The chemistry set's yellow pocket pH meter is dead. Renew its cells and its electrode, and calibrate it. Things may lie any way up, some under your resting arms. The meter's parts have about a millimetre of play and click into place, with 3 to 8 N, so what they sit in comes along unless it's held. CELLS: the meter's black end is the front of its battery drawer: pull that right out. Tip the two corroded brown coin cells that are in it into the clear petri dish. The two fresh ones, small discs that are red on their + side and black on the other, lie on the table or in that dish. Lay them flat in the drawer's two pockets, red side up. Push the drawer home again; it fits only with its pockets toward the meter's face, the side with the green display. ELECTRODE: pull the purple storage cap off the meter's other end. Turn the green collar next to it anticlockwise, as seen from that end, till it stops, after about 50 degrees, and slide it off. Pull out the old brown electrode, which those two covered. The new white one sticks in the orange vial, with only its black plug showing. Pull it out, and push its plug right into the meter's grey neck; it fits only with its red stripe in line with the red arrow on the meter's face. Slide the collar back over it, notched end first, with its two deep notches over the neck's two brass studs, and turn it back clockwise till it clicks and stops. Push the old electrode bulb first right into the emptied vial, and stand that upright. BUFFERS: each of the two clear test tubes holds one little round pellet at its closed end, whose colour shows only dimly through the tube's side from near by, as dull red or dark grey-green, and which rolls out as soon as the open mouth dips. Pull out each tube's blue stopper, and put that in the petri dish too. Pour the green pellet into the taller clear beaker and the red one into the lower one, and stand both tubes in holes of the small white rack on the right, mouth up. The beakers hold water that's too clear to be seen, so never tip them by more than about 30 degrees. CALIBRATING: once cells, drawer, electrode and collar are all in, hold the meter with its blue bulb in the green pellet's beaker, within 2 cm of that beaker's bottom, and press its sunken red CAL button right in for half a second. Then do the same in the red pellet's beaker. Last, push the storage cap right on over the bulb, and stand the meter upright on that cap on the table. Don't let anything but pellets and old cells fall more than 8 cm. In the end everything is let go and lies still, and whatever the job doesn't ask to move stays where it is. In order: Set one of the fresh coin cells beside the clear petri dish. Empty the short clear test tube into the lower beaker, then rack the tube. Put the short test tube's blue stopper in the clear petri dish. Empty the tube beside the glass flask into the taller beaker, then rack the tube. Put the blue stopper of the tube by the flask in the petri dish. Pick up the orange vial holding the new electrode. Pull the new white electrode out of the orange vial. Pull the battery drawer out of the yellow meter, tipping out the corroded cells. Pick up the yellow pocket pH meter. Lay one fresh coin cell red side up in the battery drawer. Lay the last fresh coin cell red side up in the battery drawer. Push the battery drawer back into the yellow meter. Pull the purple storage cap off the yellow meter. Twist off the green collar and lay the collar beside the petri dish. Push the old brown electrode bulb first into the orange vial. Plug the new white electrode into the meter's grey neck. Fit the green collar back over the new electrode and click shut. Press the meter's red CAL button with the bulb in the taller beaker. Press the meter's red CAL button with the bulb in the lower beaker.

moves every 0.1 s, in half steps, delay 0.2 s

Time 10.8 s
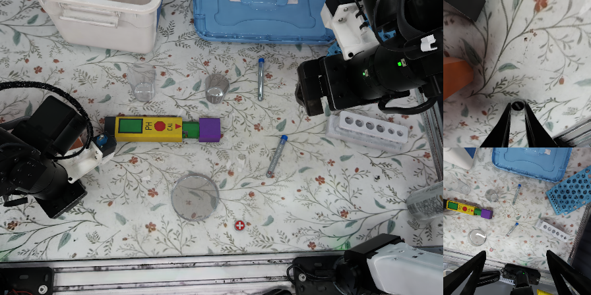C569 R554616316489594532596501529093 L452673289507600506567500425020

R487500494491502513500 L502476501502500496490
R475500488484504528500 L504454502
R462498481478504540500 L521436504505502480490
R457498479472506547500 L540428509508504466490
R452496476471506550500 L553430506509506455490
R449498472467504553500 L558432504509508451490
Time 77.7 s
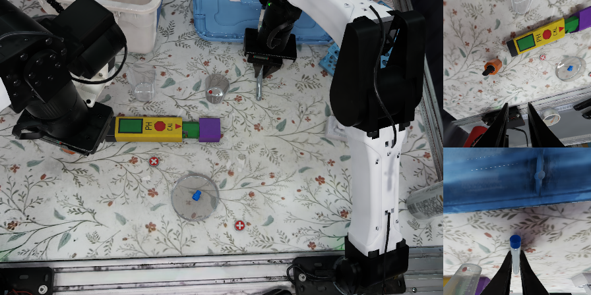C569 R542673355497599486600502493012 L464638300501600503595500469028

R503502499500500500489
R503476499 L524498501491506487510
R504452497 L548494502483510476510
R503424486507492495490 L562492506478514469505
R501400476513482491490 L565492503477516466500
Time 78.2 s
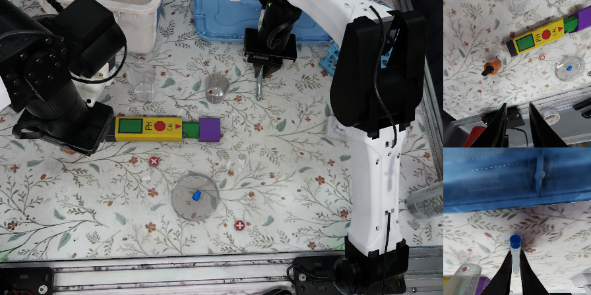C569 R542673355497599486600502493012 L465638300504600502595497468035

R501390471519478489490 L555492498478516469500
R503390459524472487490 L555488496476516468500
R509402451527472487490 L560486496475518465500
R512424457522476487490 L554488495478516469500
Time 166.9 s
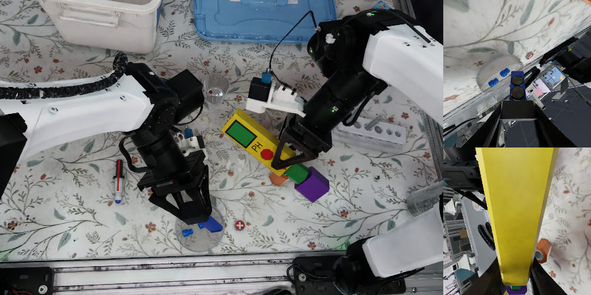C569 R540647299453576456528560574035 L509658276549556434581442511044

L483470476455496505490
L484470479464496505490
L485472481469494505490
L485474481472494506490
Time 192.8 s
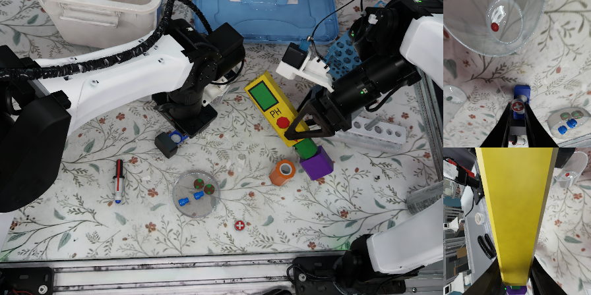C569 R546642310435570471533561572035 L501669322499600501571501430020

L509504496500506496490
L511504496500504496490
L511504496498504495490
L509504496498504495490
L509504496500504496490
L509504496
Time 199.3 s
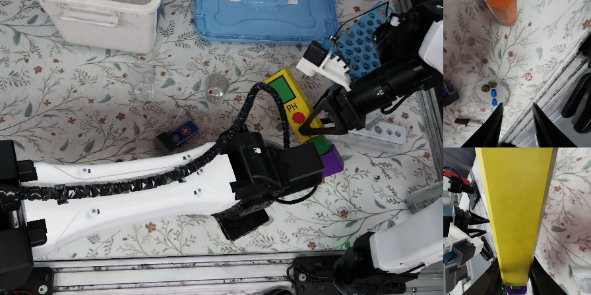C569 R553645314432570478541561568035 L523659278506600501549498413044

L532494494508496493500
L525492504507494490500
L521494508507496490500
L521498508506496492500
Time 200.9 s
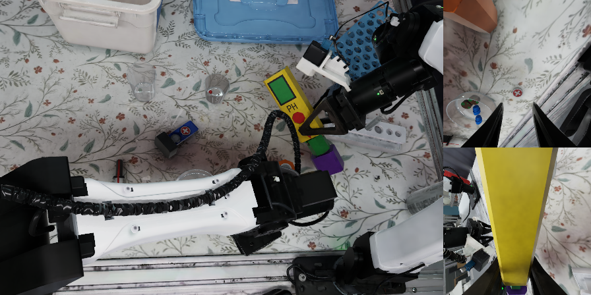C569 R553645314432570478541561568035 L529667275507600503550499413044

L502490501
L502490501
L500490500
L502490501
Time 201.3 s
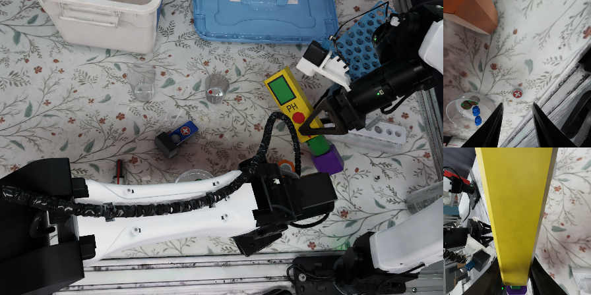C569 R553645314432570478541561568035 L530667275507600504550500414044

L502488501
L502488501
L502490501
L500496500
hold
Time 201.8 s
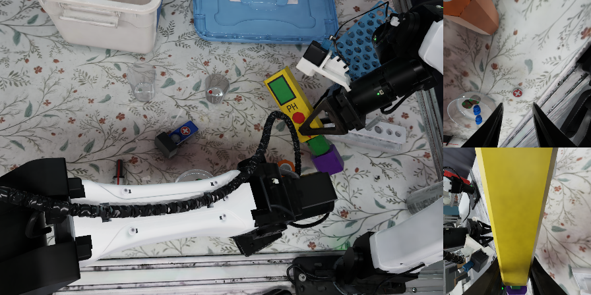C569 R553645314432570478541561568035 L530666275508600505550500414044

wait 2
L500514500
L499524502499500502500
L499532502
L499528502
L501530503
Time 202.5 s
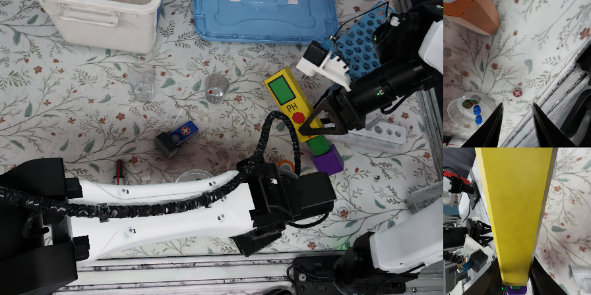C569 R553645314432570478541561568035 L530666275509600505550500414044

L503530504
L503534504
L501536503
L498540504
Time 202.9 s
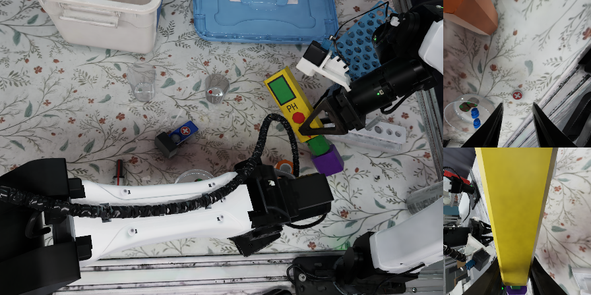C569 R553645314432570478541561568035 L530668275510599505550499414044

L498542504
L496540503499498506500
L496540503498498508500
L495538502498498508500
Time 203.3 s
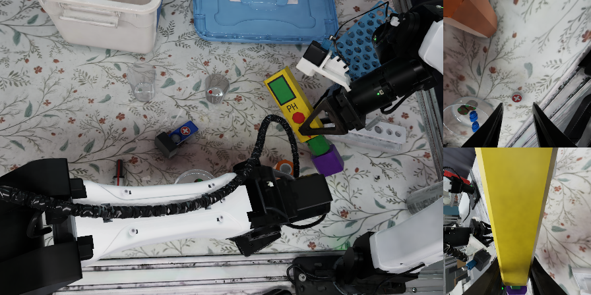C569 R553645314432570478541561568035 L531668275511599505550499414044

L495536502498498508500
L495534502499498506500
L496532503499498506500
L495530502499498506500
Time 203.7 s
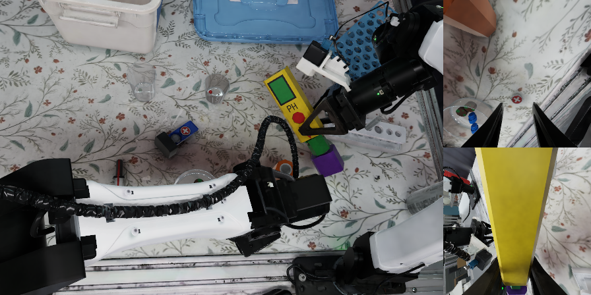C569 R553645314432570478541561568035 L531669275511599505550499414044

L495518502
L497506501
hold
hold
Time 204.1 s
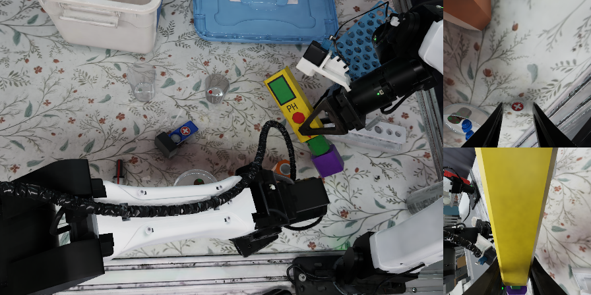C569 R553645314432570478541561568035 L530673275508600505551500414044

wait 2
L500498500500502500460
L500498500500500500460
L500498500498502499478
L500498500500502500482
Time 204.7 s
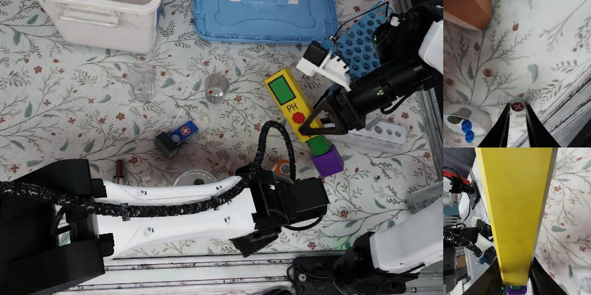C569 R553645314432570478541561568035 L530674275508600505551500414021

L500498500500502500482
L501498498498502499482
L493474505
L487450509500500500490
L469438527501494503490
L457424546503490504490
L452418561505486503490
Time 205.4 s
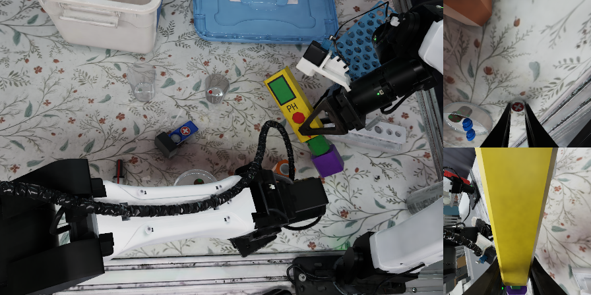C569 R553645314432570478541561568035 L528673275505600504551501414020

L450420569504484504490
L452428570504484506490
L451432572504482509490
L463444548504488506490
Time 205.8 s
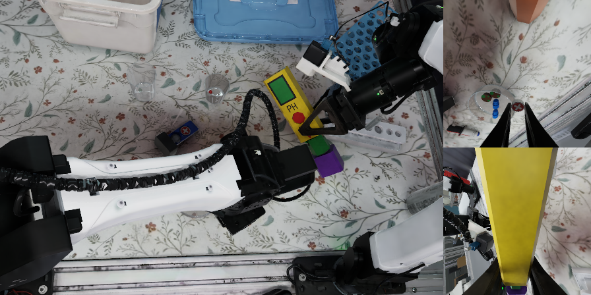C569 R553645314432570478541561568035 L521666284502600505558503419020

L462450550502490505490
L457454555497492505490
L455450569497492505490
L465458556498494504490
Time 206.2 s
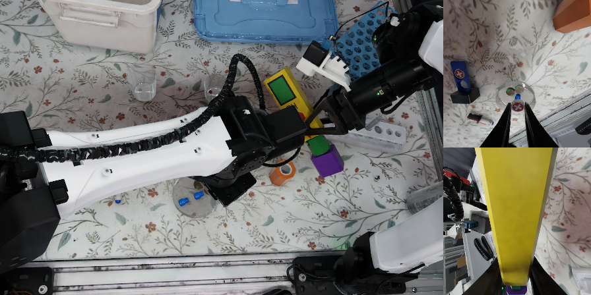C569 R553645314432570478541561568035 L515661294497600505565506424020

L463478551493496505490
L457496550487500507490
L454504562483500507490
L463506547486500506490
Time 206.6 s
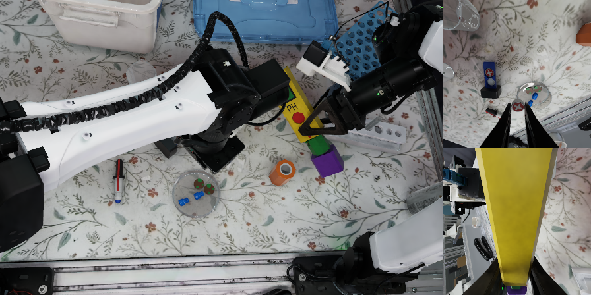C569 R553645314432570478541561568035 L510656305496600505569506428020

L467516535485502504490
L473522522485506504490
L480526522484508501490
L479526523486506502490
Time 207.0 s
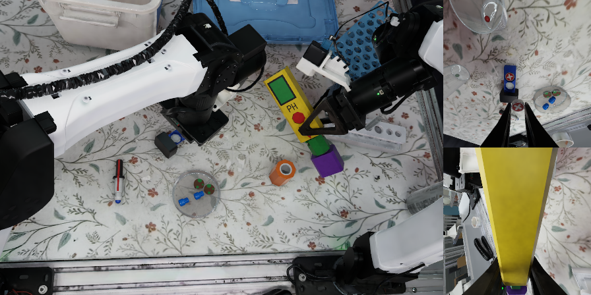C569 R553645314432570478541561568035 L503658314493600500571505429020

L483518521488504501490
L491514509492504498490
L498512499494504499490
L501516494495502497490
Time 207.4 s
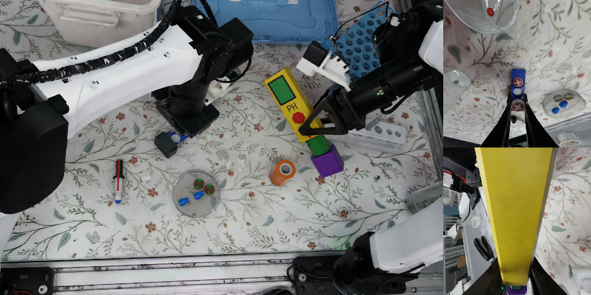C569 R553645314432570478541561568035 L500663318492600495569502428020

L499520493
L497524492
L499522493
L501518494
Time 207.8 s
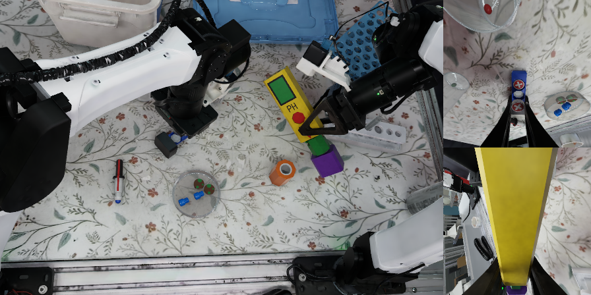C569 R553645314432570478541561568035 L499665318492600495569502427020

L500512496
L502506496
L502504496
L500504496
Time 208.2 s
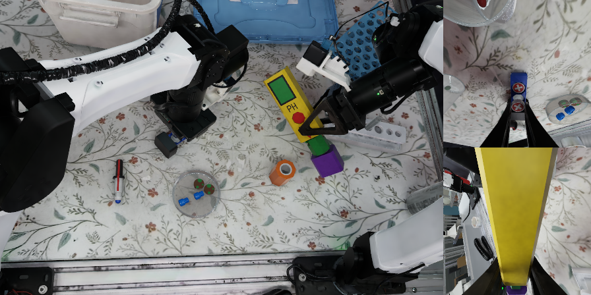C569 R553645314432570478541561568035 L499667318492600495569501427020

L498502495
L498502495
L497502496
L497502496
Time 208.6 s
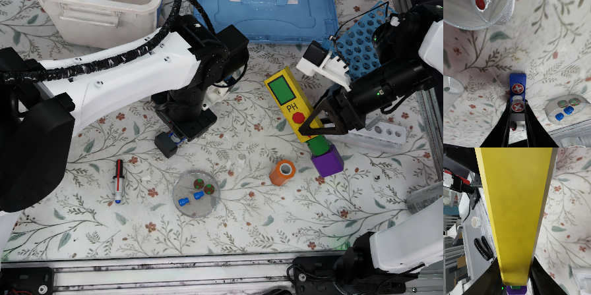C569 R553645314432570478541561568035 L500667317493600494568501427020

L496502498
L496502498
L496502498
L496502498
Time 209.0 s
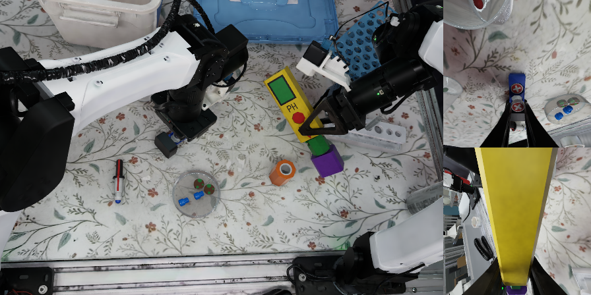C569 R553645314432570478541561568035 L499667317493600493568500427020

L497502496
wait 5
L498506499502502501490
L496512500
L496512500
L504508506
L507506508504502496490
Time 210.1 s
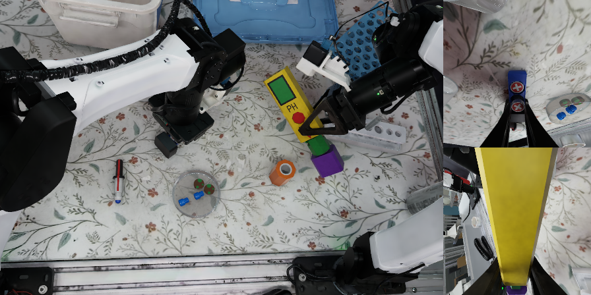C569 R553645314432570478541561568035 L498669316491599491568499427020

L507506508504502496490
L507504508504502496490
L505504507504502496490
L505504507
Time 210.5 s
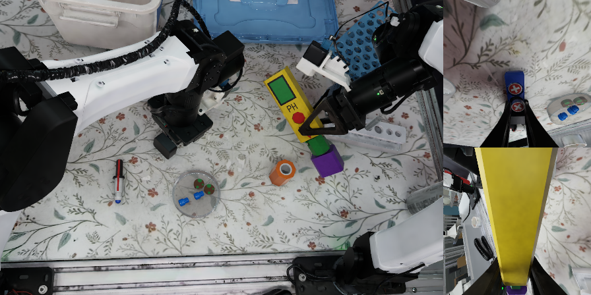C569 R553645314432570478541561568035 L498669315491599491568499427020

L505504507
L505504507
L505504507
L505504507
L504504506504492496490
L501504507504486496490
L501504507504486496490
L501506507504490496490
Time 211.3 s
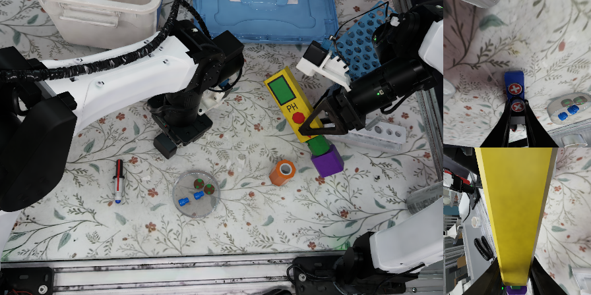C569 R553645314432570478541561568035 L498669315492599491568499427020

L501506507504492497490
L502504505505494498490
L502504505505494498490
L501504507505496498490
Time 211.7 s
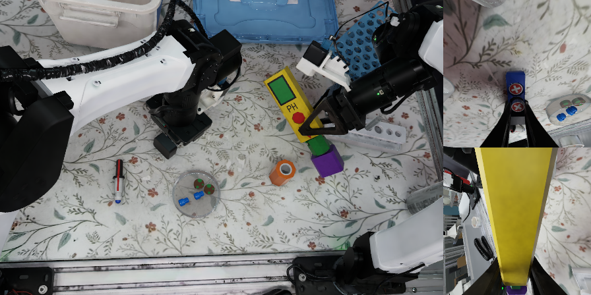C569 R553645314432570478541561568035 L498669316493599491570498429020

L502504505
L502504505
L502504505
L500504504
L500504504
L500504504504496500490
L502504505504496500490
L500504504504496500490
L502506505
L500504504
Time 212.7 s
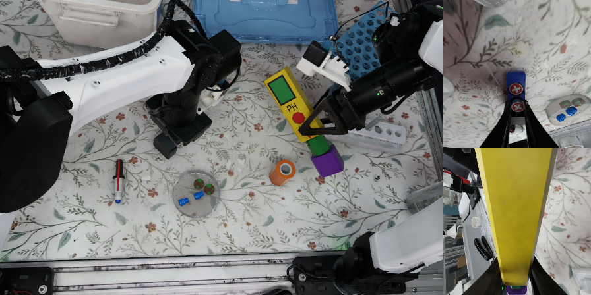C569 R553645314432570478541561568035 L498669316494599491571498429020

L500504504
L500504504
L500504504
L500504504
L500504504
L500504504
L502500505
L504496506507500499490
L504496506507500499490
L504498506507500499490
L502500505506500501490
L502500505
L502502505504500500490
L499502506
L500502504
L502502505
L503502504
L502502505
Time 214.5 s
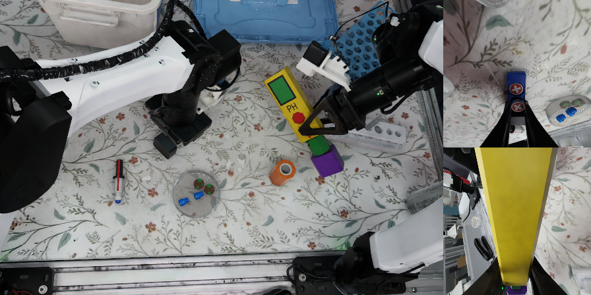C569 R553645314432570478541561568035 L498669316494599492571499430020

L502502505
L502502505
L503502504
L503502504
L503494508
L504486511507500499490
L505484512507500499490
L507482513508500497490
L505484512506500496490
L506486510505500498490
L506488510505500498490
L504490509505500498490
L504490509505500498490
L504490509505500498490
L504490509505500498490
L504490509505500498490
L504490509
L504490509
L504490509
L505490507
L505490507
L506490505
L507490504
L506492501
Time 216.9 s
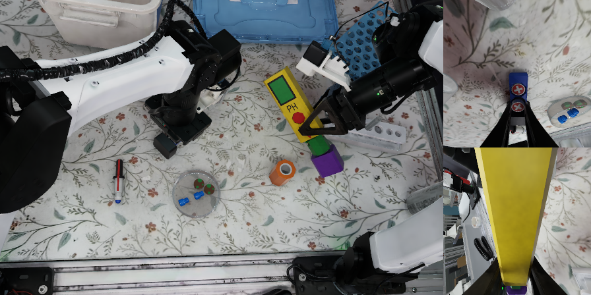C569 R553645314432570478541561568035 L497669316493600493571500430020

L503494499
L501496498
L501496498
L501496498
L501496498
L501496498
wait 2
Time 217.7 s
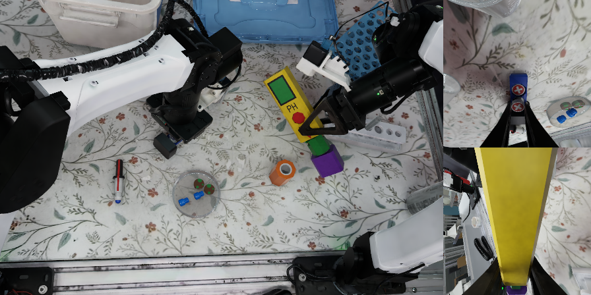C569 R553645314432570478541561568035 L498668317494600494571500430020

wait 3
L498506499
L496510498
L496512498
L496514496
L496512496
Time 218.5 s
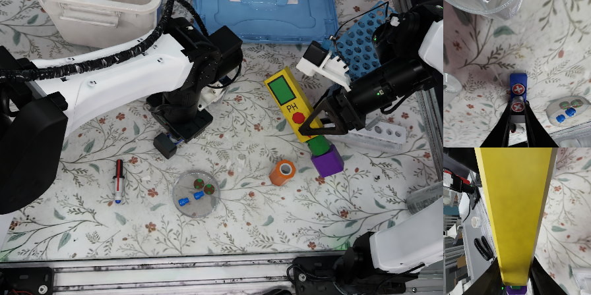C569 R553645314432570478541561568035 L498668317495600495571500430020

L496510496
L496508496
L495508497
L495508497
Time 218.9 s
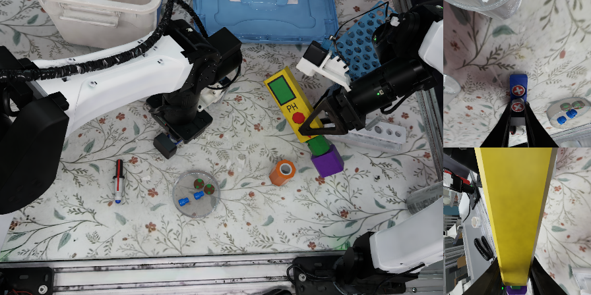C569 R553645314432570478541561568035 L498669317495600495571500430020

L496506498
L498504499
L498504499
hold
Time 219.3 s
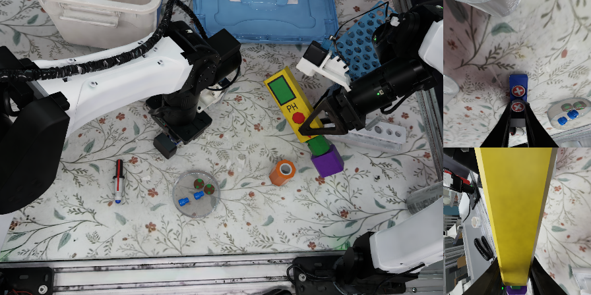C569 R553645314432570478541561568035 L498669317494600495571500430020

hold
L500502496
L502502492497502501490
L502502492
L501502494
L498502495
L497502496
L499502497
L500502496
L500502496
hold
L497502496
L497502496
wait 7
L499500497500500500514
L499500497500500500513
L499500497500500500512
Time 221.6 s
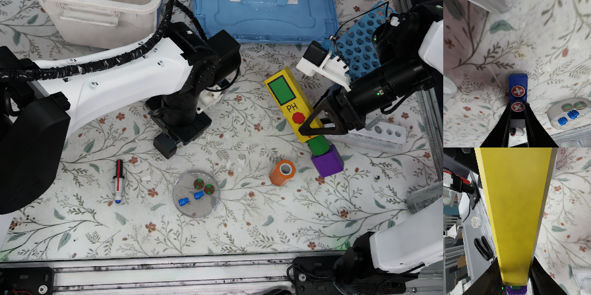C569 R553645314432570478541561568035 L498670317494600494571500430020

hold
hold
hold
L504474504
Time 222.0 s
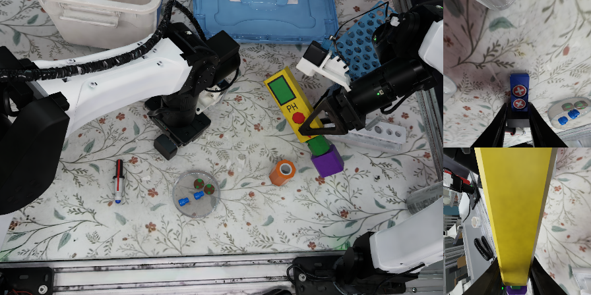C569 R553645314432570478541561568035 L497670316494600494571500430032

L507450508
L506440501512500490536
L507440495527500478536
L496456480536500469519
L503462481545500460500
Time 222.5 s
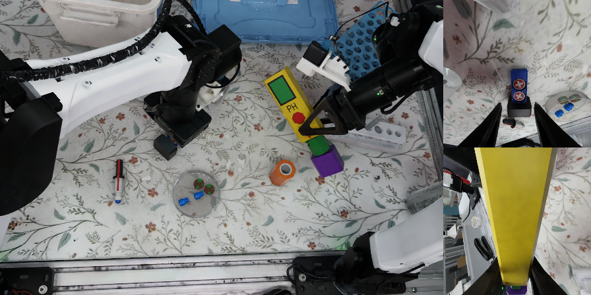C569 R553645314432570478541561568035 L496666315495600494571500430058

L510472494550498453500
L516480504554498449500
L518484513557496448500
L521482521558496446500
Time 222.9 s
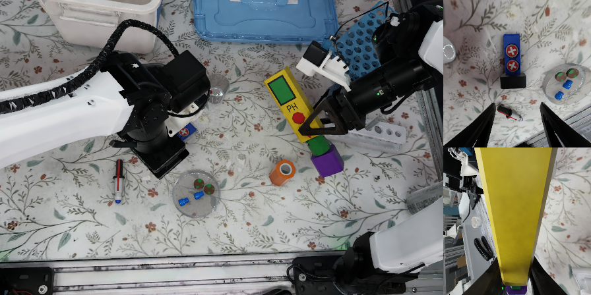C569 R553645314432570478541561568035 L489662304508600506570499429068

L525478535559494444500
L527474545560494443500
L531470554560494443500
L533466563561494441500
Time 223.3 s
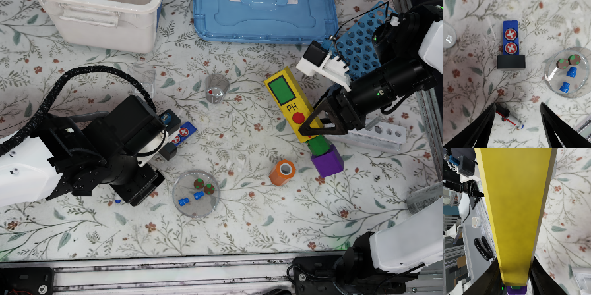C569 R553645314432570478541561568035 L483666298526594524570499428068

L544460569551494452500
L551454572541494462500
L557448573535496470500
L548460564527496478500
